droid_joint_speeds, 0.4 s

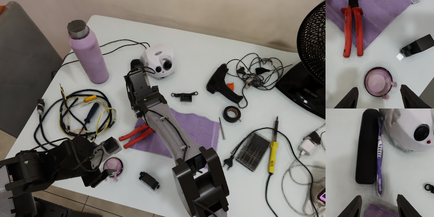R joints 44 141 122 -31 14 11, 478 96 63, 60 25 -76, 44 -90 5, 53. L joints -45 59 33 -29 0 -1, 197 124 87, 41 -40 -82, -68 -73 1, 66. Camera 83 -87 772, 45 13 -89, 28 -96 0

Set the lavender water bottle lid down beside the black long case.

[0.00, 0.01, 0.00, 0.01, 0.01, 0.00, 0.73, 0.02, 0.14, 0.00, 0.03, 0.01, 0.02, 0.34]
